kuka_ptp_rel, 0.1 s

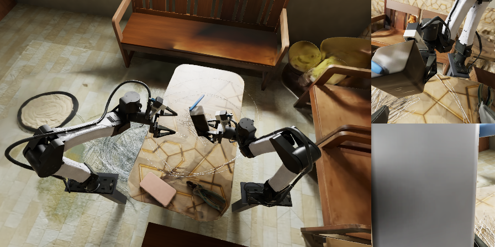R joints 33 99 26 67 -44 12, 256 -92 415, 21 98 -7, 94 -22 -27, 67. L joints -40 84 49 18 52 0, 218 42 511, -5 -98 -18, -97 1 22, 92. Camera -180 -16 1241, 48 1 -88, 6 -100 2

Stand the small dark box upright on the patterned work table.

R: PTP_REL {A1 0.86, A2 -0.35, A3 0.01, A4 -0.28, A5 -0.24, A6 0.01}
R: GRIP(26.3)
